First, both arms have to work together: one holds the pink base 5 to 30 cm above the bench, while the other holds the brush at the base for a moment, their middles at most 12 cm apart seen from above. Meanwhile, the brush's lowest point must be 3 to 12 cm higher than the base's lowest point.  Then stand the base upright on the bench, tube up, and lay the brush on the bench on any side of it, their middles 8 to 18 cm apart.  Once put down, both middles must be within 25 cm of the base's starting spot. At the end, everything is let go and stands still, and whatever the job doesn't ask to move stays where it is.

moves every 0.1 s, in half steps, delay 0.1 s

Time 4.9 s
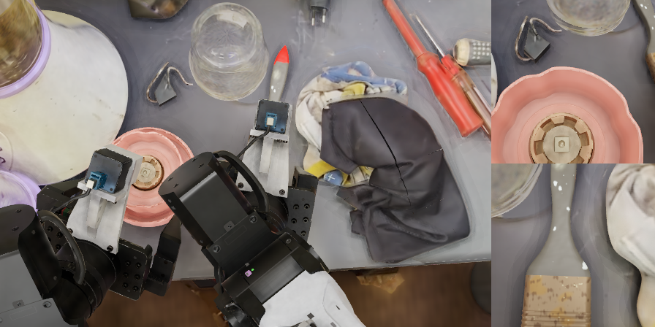C579 R510694289512579560599497483059 L475683275531566569592496462095

R482502529504494509500 L499512535507492504500
R485502523503494507500 L498514528505492503500
R488508518501496506500 L499518524502492502500
R489510514501496506500 L499514522503492503500
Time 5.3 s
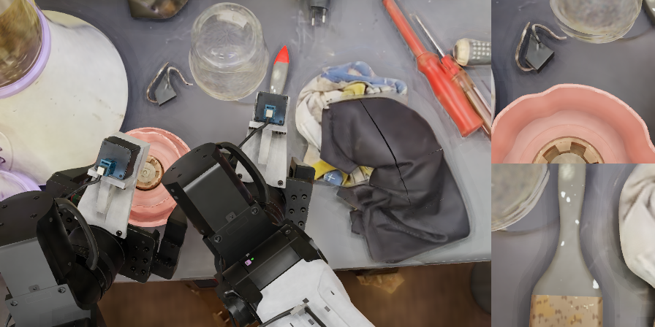C579 R509696292511578561599499484059 L475686279530565570593498463095

R491512512501496504500 L500510520502494502500
R494514509 L499508516502494500500
R497518505 L497506514502494500500
R499518504 L497506512
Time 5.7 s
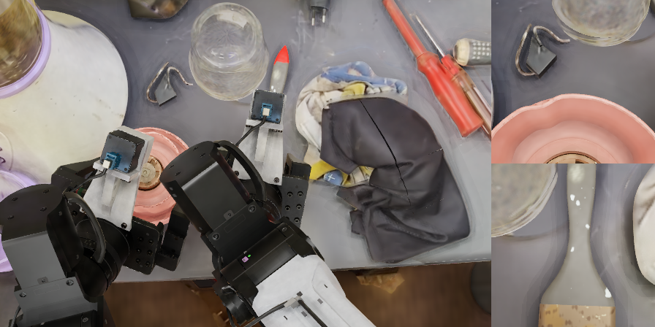C579 R508697293510578562599500484059 L476688281529564571593498463095

R497518503 L500504508
R497516503 L499504504
R497510503 L499502504
R499506504 L500504502
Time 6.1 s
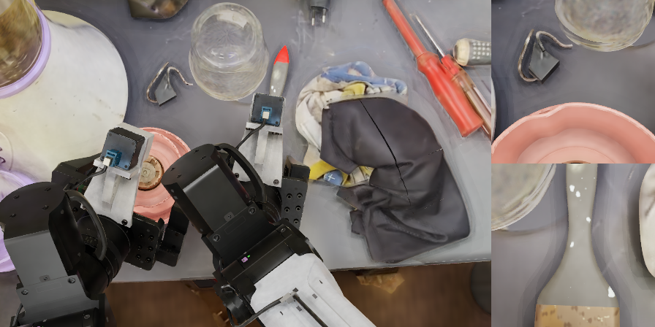C579 R508700293510578562599500484059 L476688282529563572593499463095

R499502504 L500504502
L498504502
R500504502
R500504502
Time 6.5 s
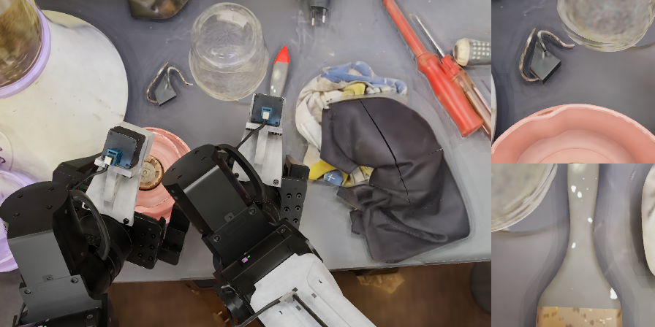C579 R508700293509577563599501484059 L476689283528564572594499465095

hold
hold
hold
hold
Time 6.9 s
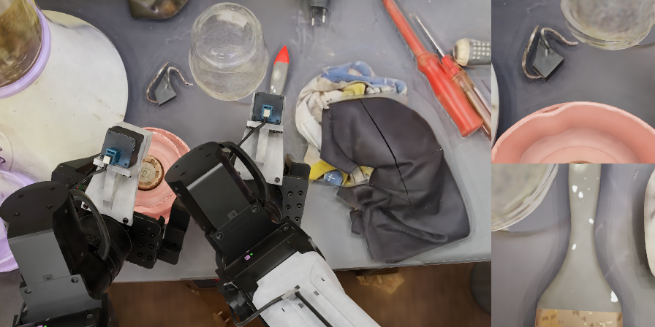C579 R508701294509578562599501485059 L475689283527564572594499466095

hold
hold
hold
R502502500500500500469 L502498500500500500477
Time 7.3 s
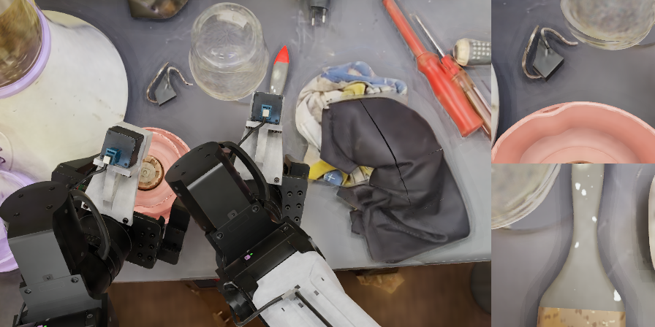C579 R508701294508578562599501486059 L475689283527564572594499466095

R504506501500500500469 L504498501500500500477
R504506499500500500484 L502498500500500500487
R503506497500500500488 L502498500500500500489
R502482490502500500488 L499482496498500500489
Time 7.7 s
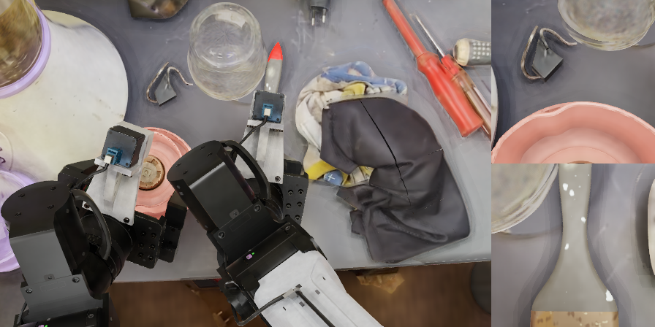C579 R508701294507578562599502486040 L476689283527564572594499466083

R501456484506498501488 L498464491497498497489
R509430477508498502490 L496450489
R513404478512500503490 L496440491
R512404482512500503490 L494438499503500497490
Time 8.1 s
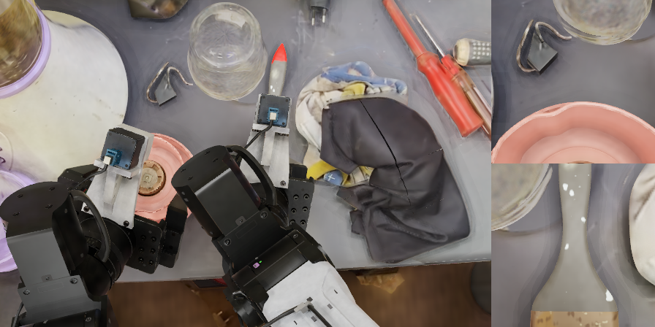C579 R509698293507578563599502486040 L476688281528566570594497466083

R512408480507492497490 L495440505502502498490
R511408480501484494490 L498444508504506499490
R507406485499480494490 L502444509506510499490
R497398485499470496490 L510444512508514500490
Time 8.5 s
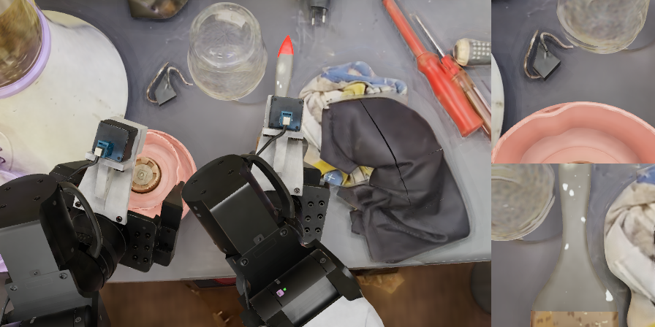C579 R511686290504575566599504489040 L475682281527567569594496467083

R496402483497462495490 L515442517510518502490
R495416474495454495490 L518444522512520503490
R492424472495450495490 L524450524510522502490
R490436469495446495490 L526462522508524502490
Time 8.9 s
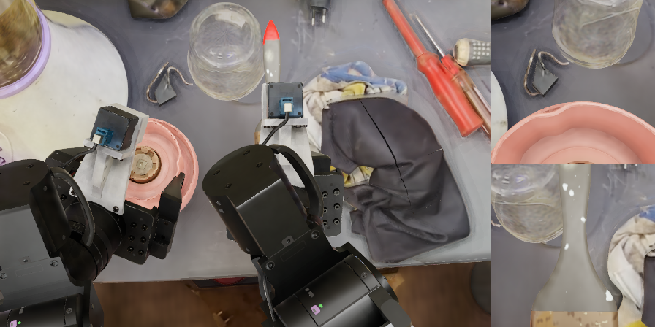C579 R511671288494576565600502506040 L476676283530566568592497462083

R486442470497444495490 L530470521506524501490
R486446470498444498490 L528472520506524499490
R484448470498444500490 L528470522508524500490
R485454476502458500490 L521470519508520500490
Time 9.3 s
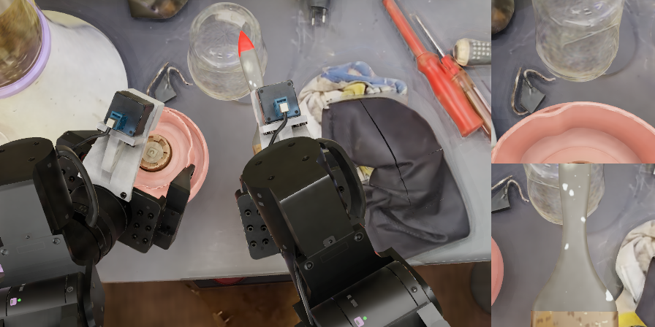C579 R510666285482579559596500529040 L479675286535567565589497454083

R484454478502458500490 L521470517510518500490
R484456478503460503490 L521472515508518500490
R488454481503464503490 L521472517508518500490
R486454481505464503490 L521470519509518498490
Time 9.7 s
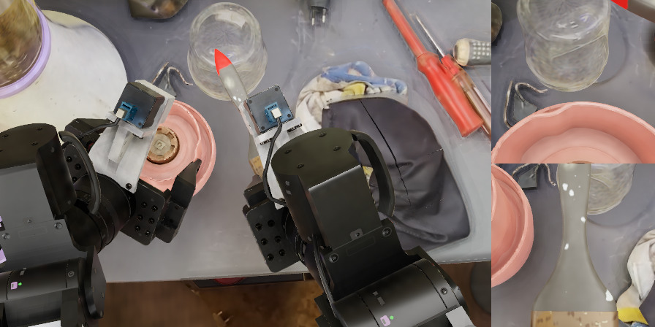C579 R510664282473581552589500546040 L481674287539567564586498449083

R484454478503462503490 L519470518509518498490
R486456481505466505490 L517470514509518498490
R487458483505470505490 L517470514509518498490
R485462483503470503490 L520470512509518498490
